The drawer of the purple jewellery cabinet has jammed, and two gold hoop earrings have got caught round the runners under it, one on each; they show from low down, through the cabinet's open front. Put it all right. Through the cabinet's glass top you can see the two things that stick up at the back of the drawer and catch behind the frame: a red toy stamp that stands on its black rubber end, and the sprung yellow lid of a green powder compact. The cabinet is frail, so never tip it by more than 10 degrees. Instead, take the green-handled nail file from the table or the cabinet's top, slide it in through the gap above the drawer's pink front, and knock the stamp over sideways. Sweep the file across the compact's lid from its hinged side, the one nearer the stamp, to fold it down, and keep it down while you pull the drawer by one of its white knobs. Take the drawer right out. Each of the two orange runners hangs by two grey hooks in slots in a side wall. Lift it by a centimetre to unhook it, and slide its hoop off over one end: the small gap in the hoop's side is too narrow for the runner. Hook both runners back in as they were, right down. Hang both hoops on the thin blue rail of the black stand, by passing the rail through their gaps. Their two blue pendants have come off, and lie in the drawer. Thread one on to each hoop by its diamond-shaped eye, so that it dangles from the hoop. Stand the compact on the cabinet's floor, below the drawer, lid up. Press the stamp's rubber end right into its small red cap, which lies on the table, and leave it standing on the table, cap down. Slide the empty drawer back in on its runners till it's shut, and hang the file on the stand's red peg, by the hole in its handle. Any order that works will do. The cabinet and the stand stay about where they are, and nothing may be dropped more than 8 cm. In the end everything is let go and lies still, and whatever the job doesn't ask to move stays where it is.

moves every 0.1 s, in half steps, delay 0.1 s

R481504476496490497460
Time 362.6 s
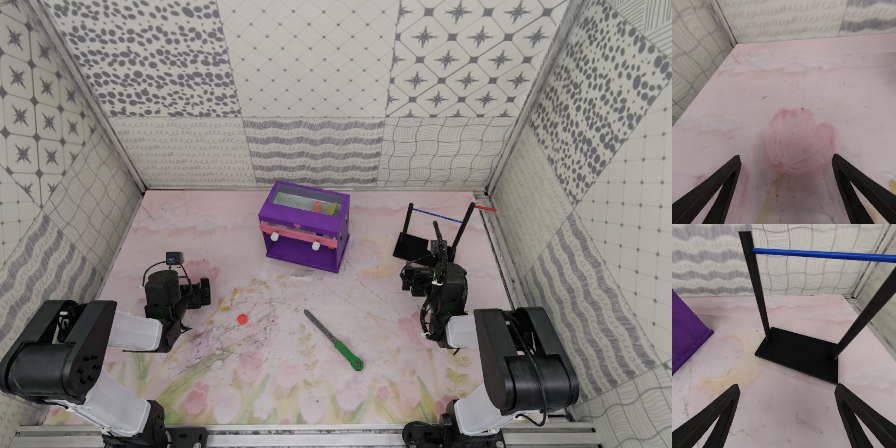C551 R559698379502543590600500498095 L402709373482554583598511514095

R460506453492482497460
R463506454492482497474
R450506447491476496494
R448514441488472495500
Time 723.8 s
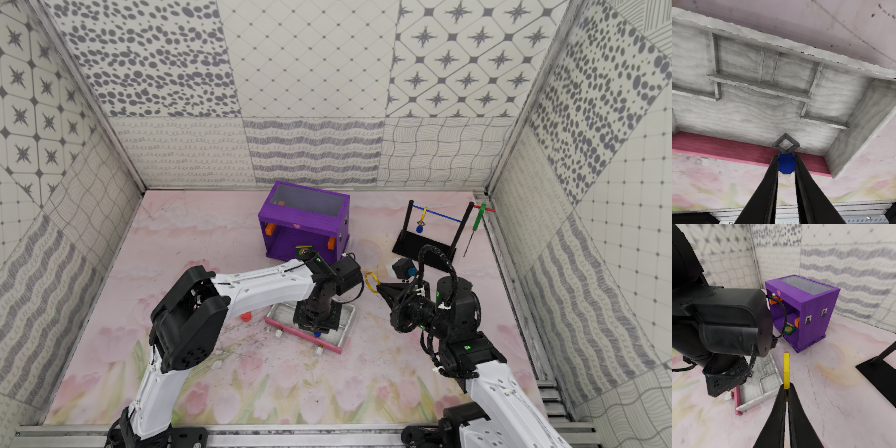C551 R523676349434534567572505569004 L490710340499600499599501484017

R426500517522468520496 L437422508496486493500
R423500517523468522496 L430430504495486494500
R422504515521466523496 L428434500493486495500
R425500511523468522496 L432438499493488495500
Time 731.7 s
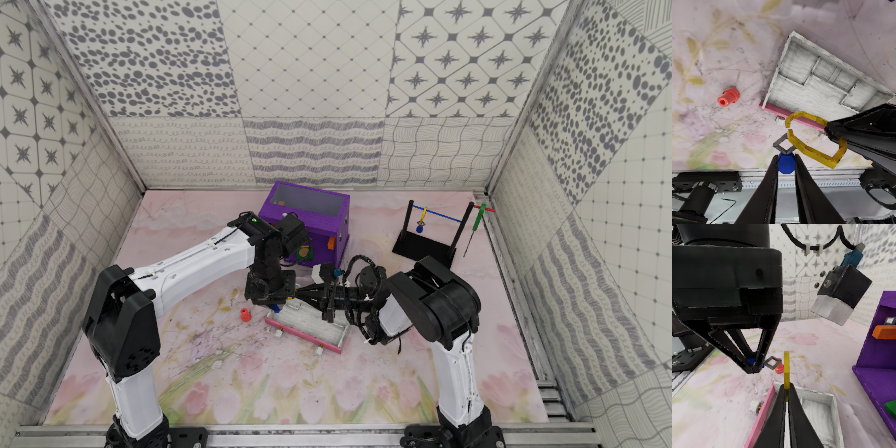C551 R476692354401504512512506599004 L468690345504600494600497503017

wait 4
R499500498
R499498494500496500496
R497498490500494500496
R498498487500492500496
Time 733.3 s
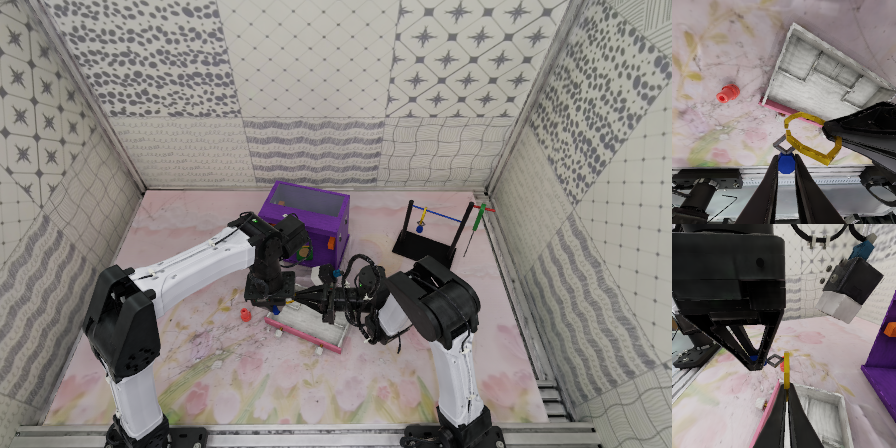C551 R476692352400505508508508599004 L467690344503600492600497503017

R499496485501490502496 L501500506
R499496485503490501496 L501500506
R498496483503490501496 L501500506
R501496484503490501496 L501500506
R501496484503492501496 L501500506
R501496484503492501496 L501500506
R501496484503492501496 L503500505
R501496484503492501496 L503500505
R501496484503492501496 L503500505
R501496484503492501496 L501500506
R499496485503492501496 L501500506
R500496491503496501496 L501500506
R500498500503502501496 L501500506
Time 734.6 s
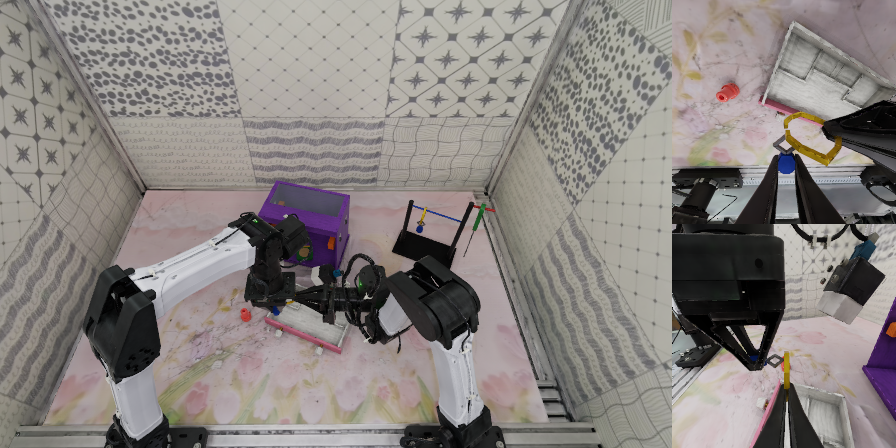C551 R476692352400505507507509599004 L467690343503600492600497503017

R501498502 L502500508
R500496500 L502500508
R500494500 L501500506
R500496500 L501500506
R500496500 L501500506
R500496500 L502500508
R500496500 L501500506
R500496500 L501500506
R500496500 L501500506
R500496500 L501500506
R500496500 L501500506
R498496501 L501500506
R498496501 L501500506
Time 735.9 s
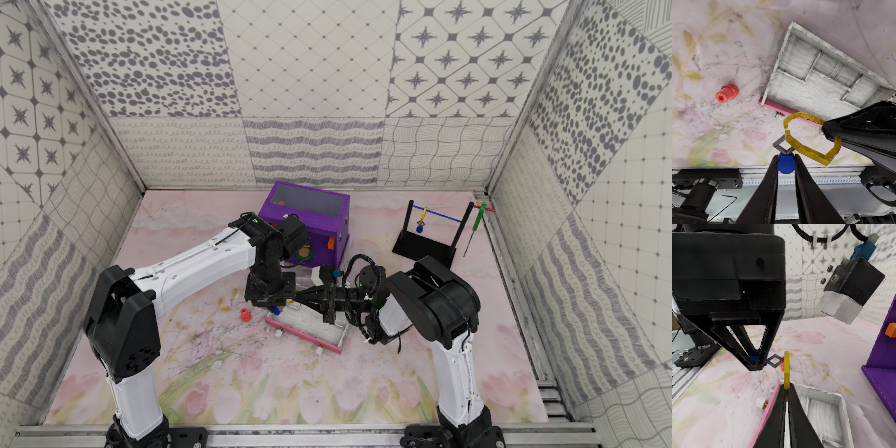C551 R476692352400505507508508599004 L468690343503600492600497503017

R498496501 L500500504
R498496501 L500500504
R498496501 L500500504
R500496500 L500500504
R498496501 L500500504
R499496498
R499496498
R499496503501502502496
R499496507501506502496
R499498507
R500498504
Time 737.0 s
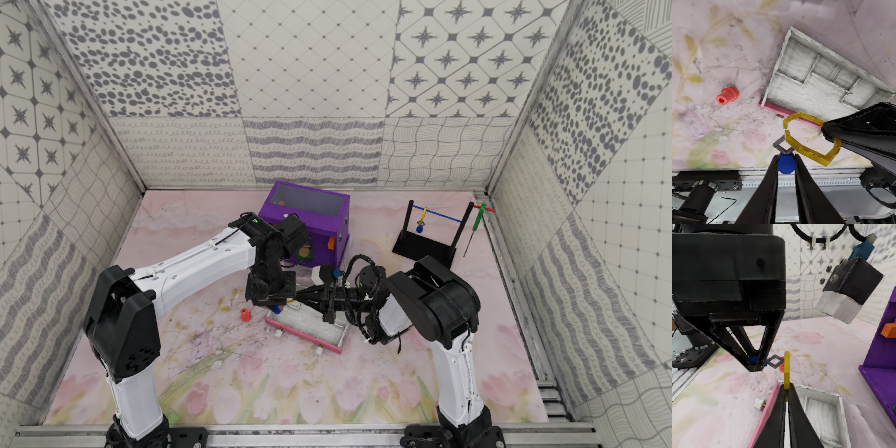C551 R476692353400504509509507599004 L468690344503600494600497502017

L497500495
R503502510 L494500483492502502500
R504502512497506499496 L492500479490502503500
R504502512497506499496 L490500480490502503500
R504502512497506499496 L490500480490502503500
R504502512497506499496 L492500479490502503500
R504502512497506499496 L492500479490502503500
R504502512 L492500479490502503500
R504502512 L492500479490502503500
R503502510 L492500479490502503500
R503502510 L492500479490502503500
R504502507 L493500481490502503500
R504502507 L494500483492500502500
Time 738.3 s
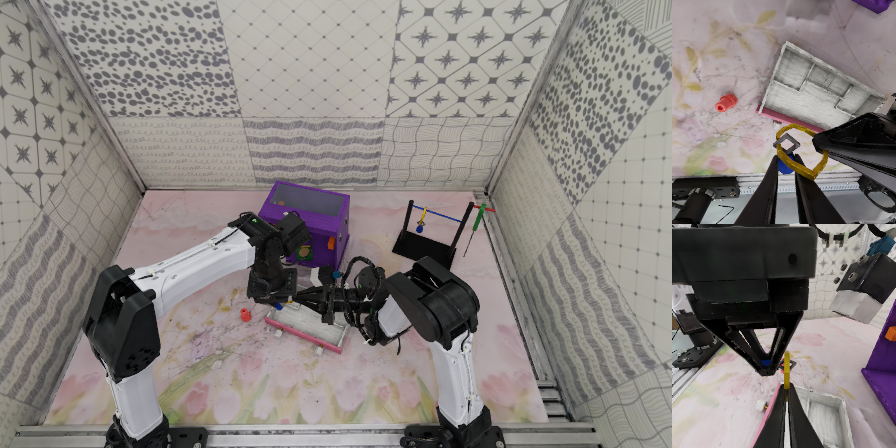C551 R476692352400504508508506599004 L469690346505600497600495502017

R504502507 L495500487494500501500
R504502507 L497500490
R504502507 L497500490
R503502505 L497500490
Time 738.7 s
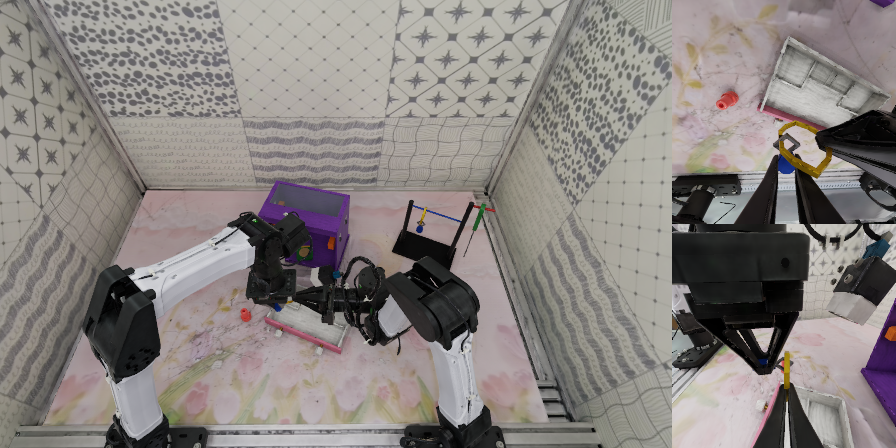C551 R476692352400504508508507599004 L468690346504600496600496502017

R502502504 L499500489
L499500489
L499500489
L499500489
L499500489
L497500490
L498500492
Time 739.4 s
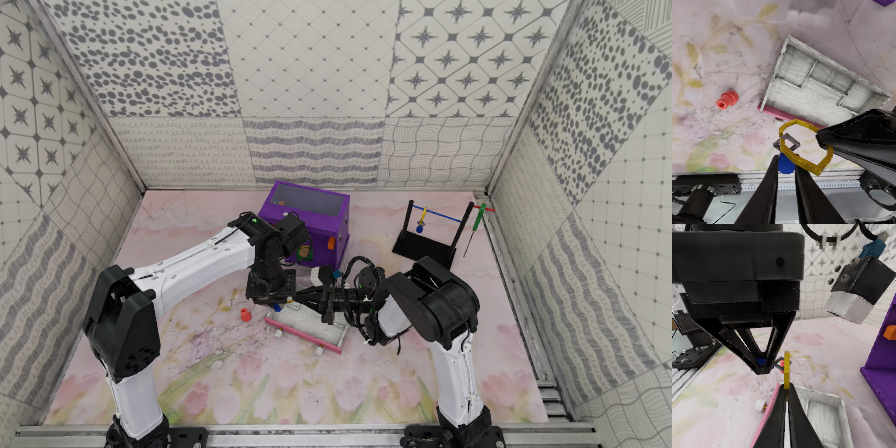C551 R476692352400504508509507599004 L468690346504600495600496502017

L499500494
L498500496
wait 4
R498500496500496500496 L496500500
R499500494 L495500503
R499500494 L493500504500498500500
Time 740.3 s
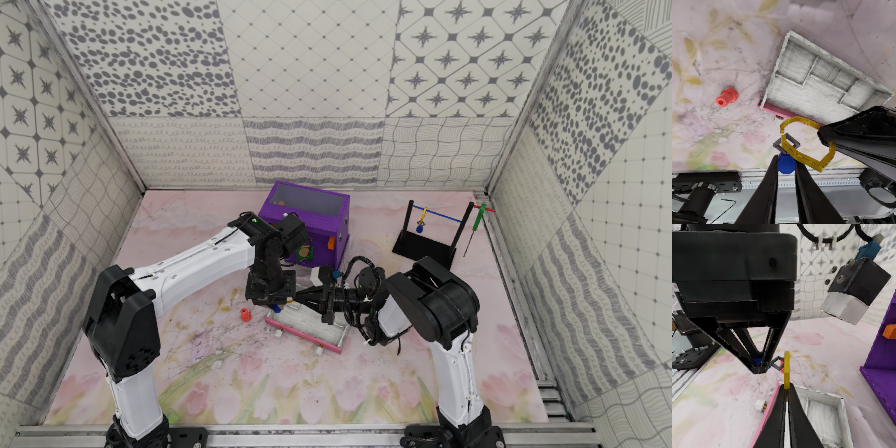C551 R476692352400504509509507599004 L468690345504600494600496502017

R498500492500494500496 L496500505
R499498489500492500496 L497500504
R500498491500492500496
R498498492500494500496
R498498492500494500496 L497500504
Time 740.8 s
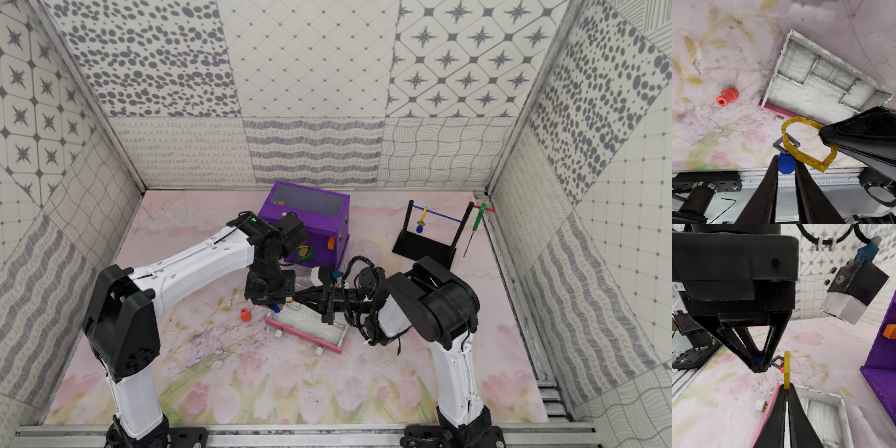C551 R476692352400504509509507599004 L468690345504600493600496503017

R498500492500494500496 L497500504
R498498492500494500496
R498498492500494500496
R498500492500494500496
R499500494500494500496
R499500494500494500496
R498500492500494500496
R498498492500494500496
R498498492502494499496
R498498492503494501496
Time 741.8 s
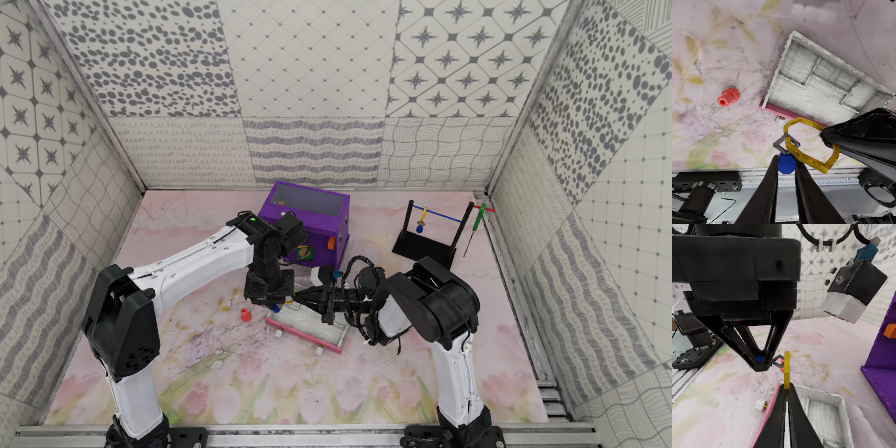C551 R476692352400504509509508599004 L467691345504600493600496503017

R498498492503494501496
R499498494503494501496
R499498494503494501496
R498498492503494501496
R499498489503492501496
R498498487503490501496
R498498487503490501496
R499498489501492502496
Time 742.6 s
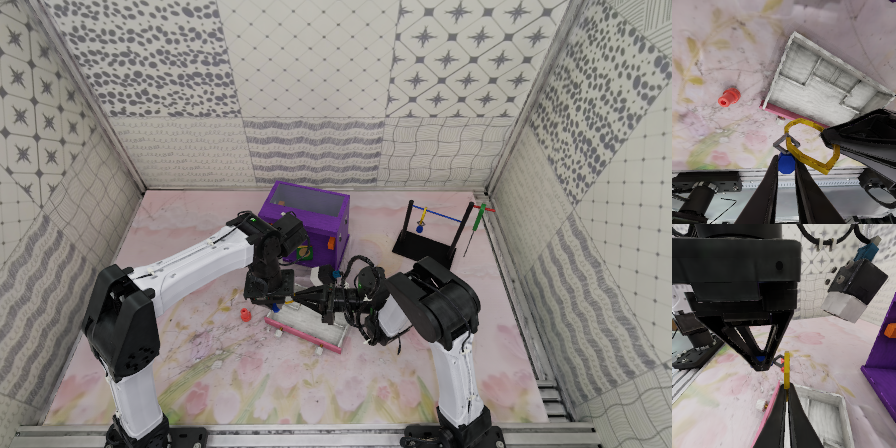C551 R476692352400504508509508599004 L467691345504600494600496503017

R499498489501492502496
R499498489503492501496
R499498489503492501496
R499498489503492501496
R499498489503492501496
R499498489503492501496
R498500492501494502496
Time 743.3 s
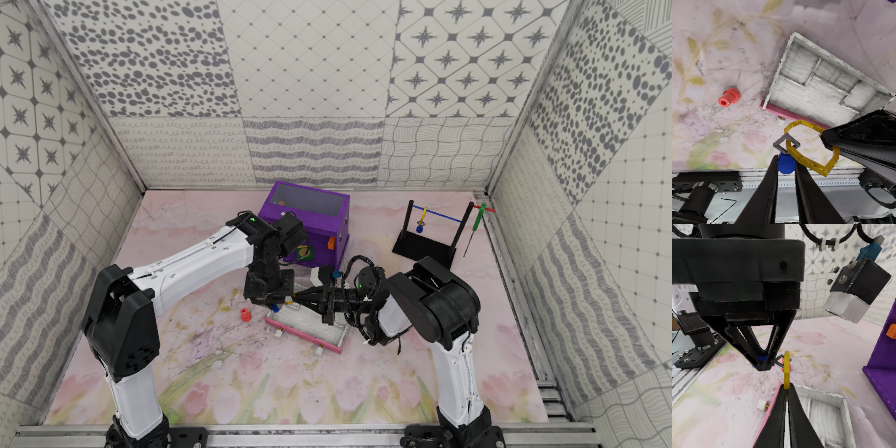C551 R476692351400504507507508599004 L467690345504600494600496503017

R500500496
R500500500
L501504497
L501504497
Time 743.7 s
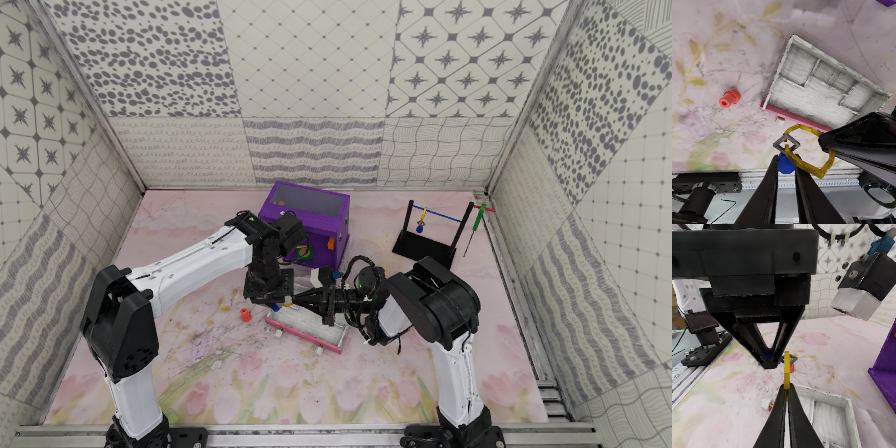C551 R476692350400504504505508600004 L467690346505600495600496503017

L499504498
hold
hold
L501504497
L501504497
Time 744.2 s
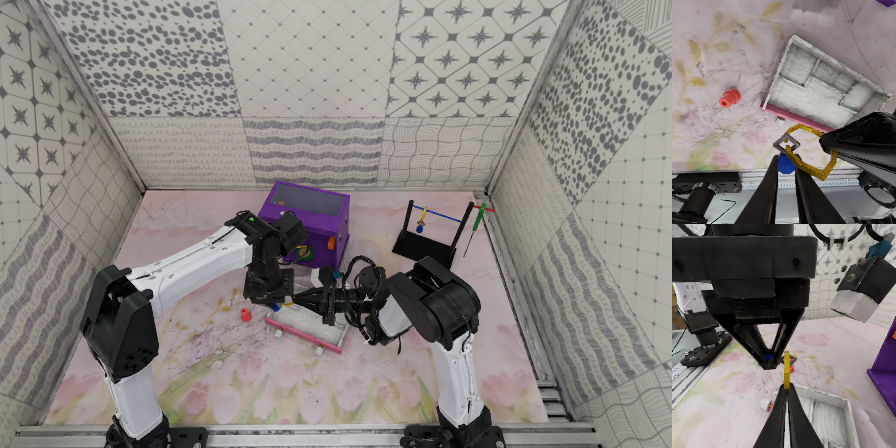C551 R476692350400504505505507600004 L467690346505600495600496503017

L499504498
hold
L500504500
L501504497
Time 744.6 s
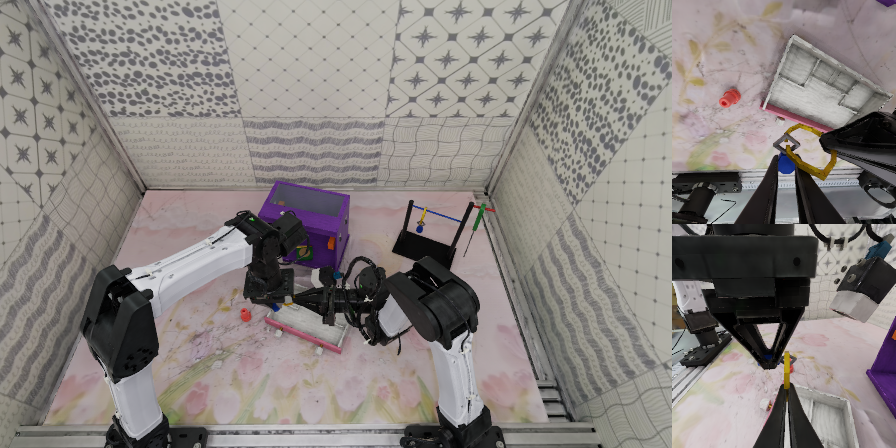C551 R476692350400503505505507600004 L467690346505600495600496503017

L501504497
L501504497
R498496501502500499496
R498494501503500501496
R499492503505500502496
R499488503506500504496
R500484504509502504496
R498480505512502505496
R498482505509502504496
R499484503509502504496
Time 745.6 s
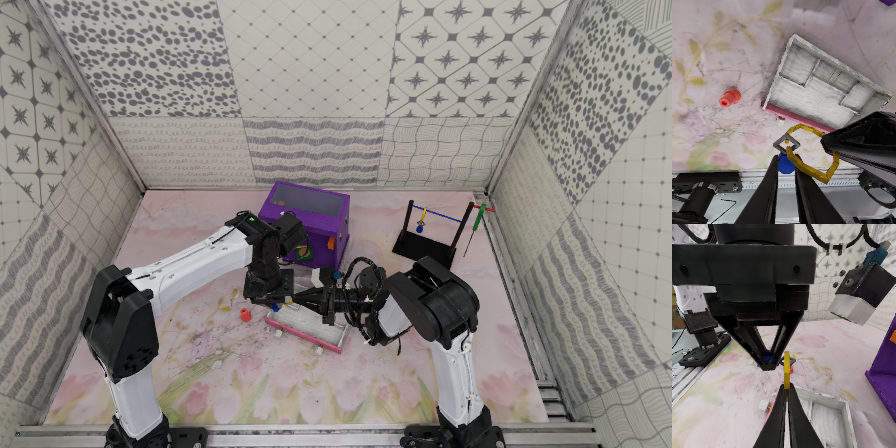C551 R476691351400502505505506600004 L467690345504600495600496503017

R499486503509500504496
R499486503508500503496
R499488503506500504496
R498488501505500502496
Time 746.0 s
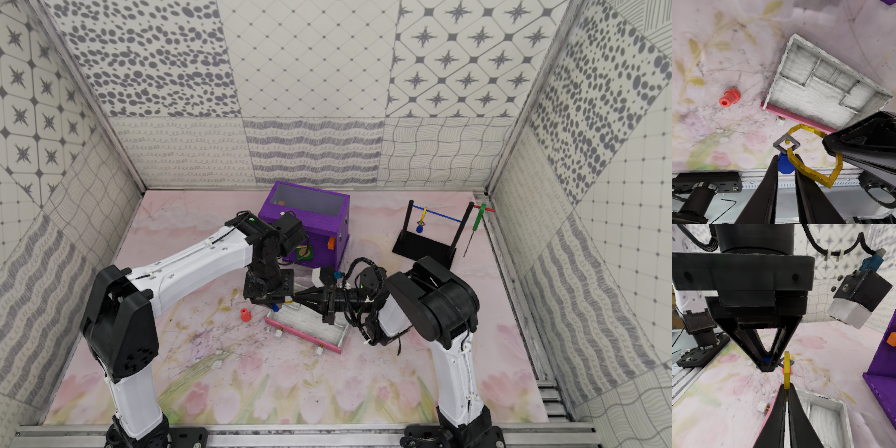C551 R476691351400502506506505600004 L467690345504600494600496503017

R498488501505500502496
R498490501505500502496
R499490503505500502496
R499488503505500502496
R499488503505500502496
R498490501505500502496
R498490501505500502496
R499490503
R499490503
R499490503
R498490501
R498488501506500504496
R498488501506500504496
R501488502506500504496
R500488500506500504496
R498490501505500502496
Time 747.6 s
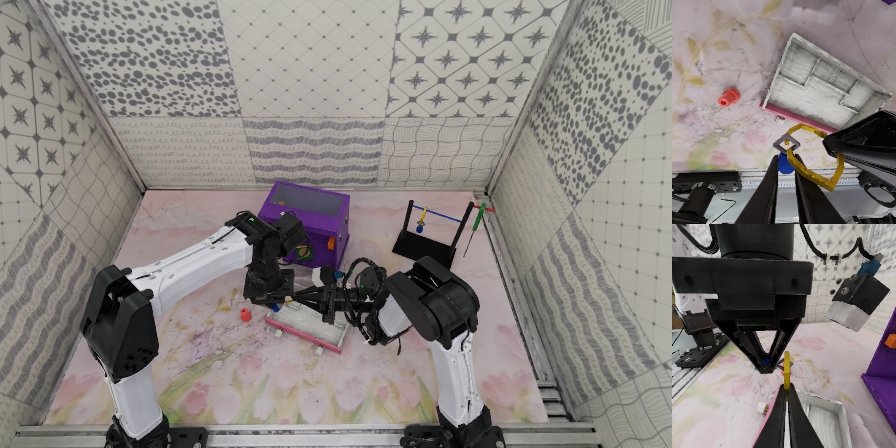C551 R476690351400501506506504600004 L467690345505600494600495503017

R498490501
R500492500
R500492500
R500490500
R499492498
R497492499
R500492500
R500492500
R500492500
R499490498
R499490498
R499492498
R500492500
R499490498
R499490498 L498500501501500502519
R499492498 L498500501501500502519
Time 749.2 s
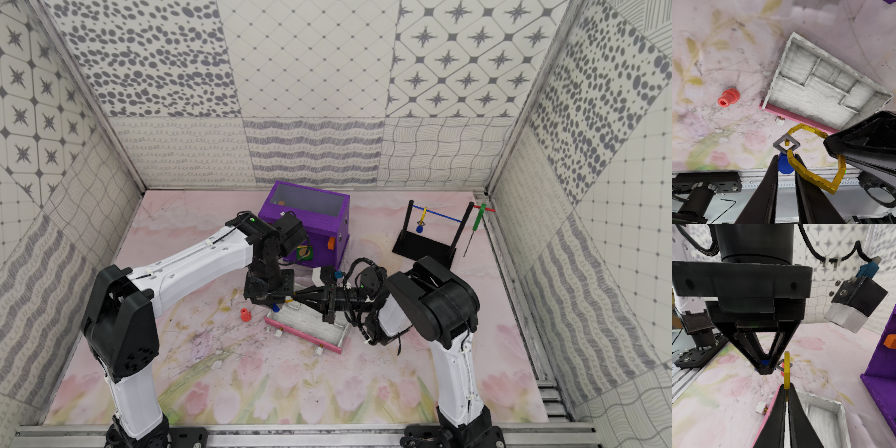C551 R476690351400501506506504600004 L467690345504600494600496503020

R499490498 L499500503500500500512
R499490498
R499492498 L501496502
R499490498 L503496501
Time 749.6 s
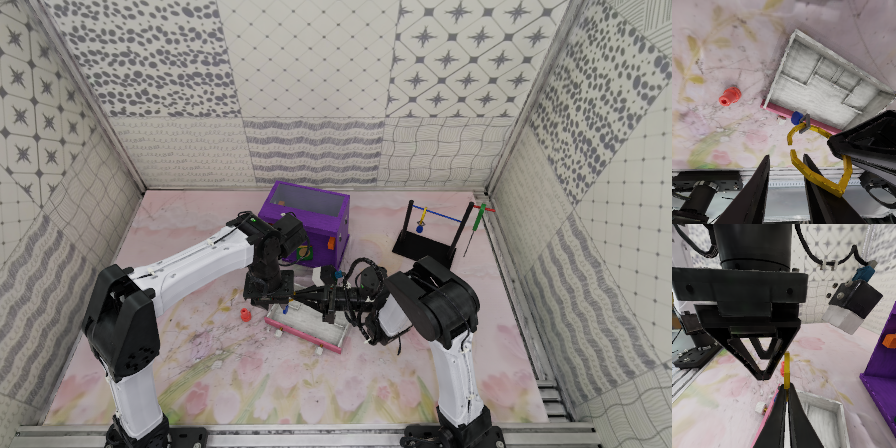C551 R476690352400501507507504600004 L467691345504600493600497503035

R499490498 L504496503
R498490496 L504496503
R498492496 L504496503
R499492498 L504496503
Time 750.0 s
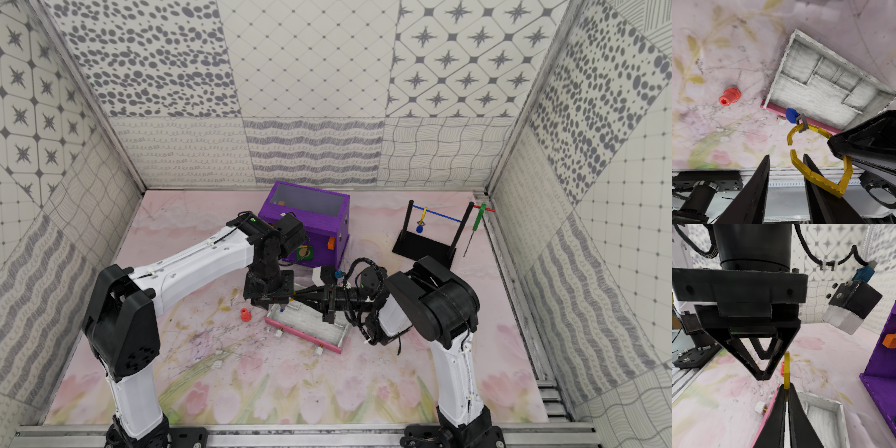C551 R476690352400501507507504600004 L467691345504600493600497503035

R498490496 L504490491
R498490496 L504484478
R498492496 L503486479
R498490496 L502478472
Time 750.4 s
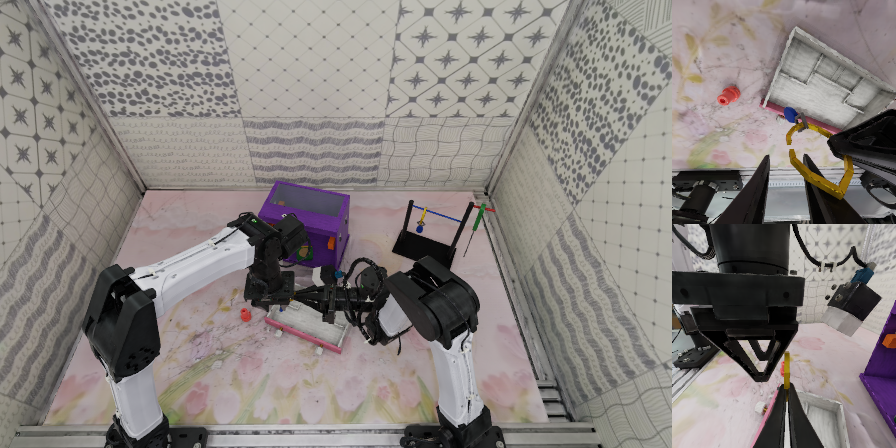C551 R476690352400501507507504600004 L467691344503600492600497503035

R498490496 L500470473
R498492496 L499464471504498495500
R498492496 L497466477504498495500
R498492496 L496470479
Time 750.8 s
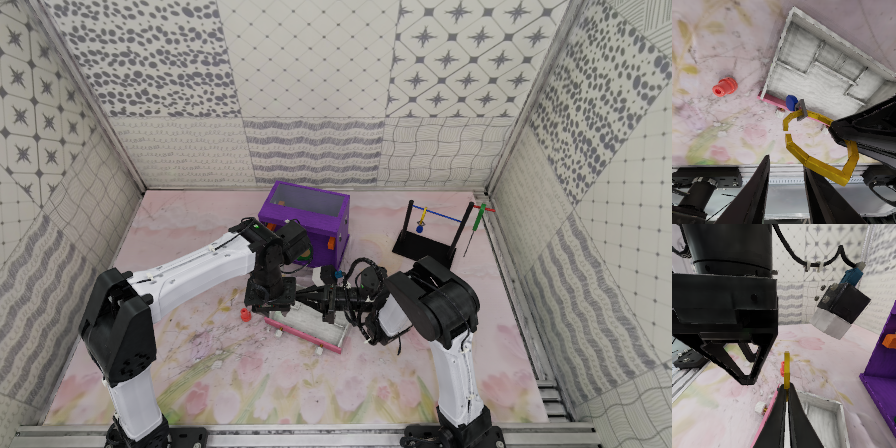C551 R476690352400501507507504600004 L468691340503600492600497502035

R498492496 L495474478
R498492496 L494474474
R498492496 L495472473
R499492498 L494470474
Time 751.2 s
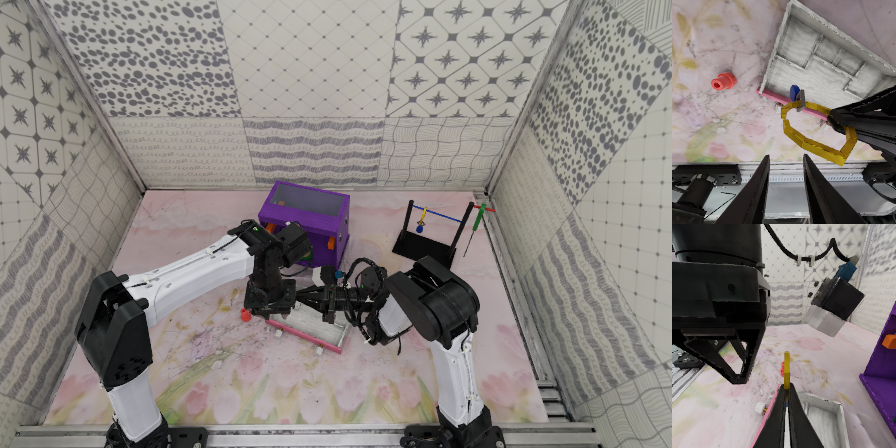C551 R476690352400501507507503600004 L468690338503600492600497502035

R499492498 L495472480
R499492498 L495476485
R497492499 L495480489
R497492499 L495480489
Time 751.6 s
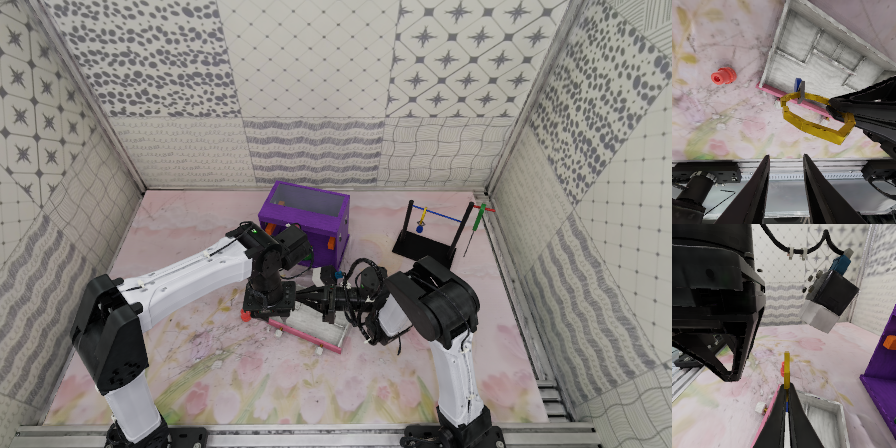C551 R476690351400501506506503600004 L468689337503600493600497502035

R498492501 L493480490
R499494498 L493480490
R498492501 L495480489
R499494498 L495480489
R499494498 L495480489
R499494498 L493480490
R499494498 L494480492
R500494500 L495478491
R499494498 L495478491
R528490506502510499496 L491488487515502495505
R557486516500520500496 L487496484529508492505
R560486517500522500496 L490494485531508491500
R571486525500528500496 L500490500535508489500
